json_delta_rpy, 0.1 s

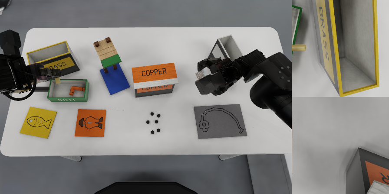R 514 -218 97, 27 21 -94, 81 48 34, 75. L 516 343 121, 44 -14 -89, 19 -95 24, 18. Camera 145 8 848, 37 -1 -93, 0 -100 1

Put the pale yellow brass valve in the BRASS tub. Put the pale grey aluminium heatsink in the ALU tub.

{"right": {"position": {"x": 5.6, "y": -3.2, "z": 8.0}, "rotation": {"roll": 6.5, "pitch": -2.7, "yaw": -2.2}, "grip": 0.64}, "left": {"position": {"x": 8.4, "y": -0.4, "z": 10.7}, "rotation": {"roll": -2.5, "pitch": -4.4, "yaw": -2.6}, "grip": 0.05}}
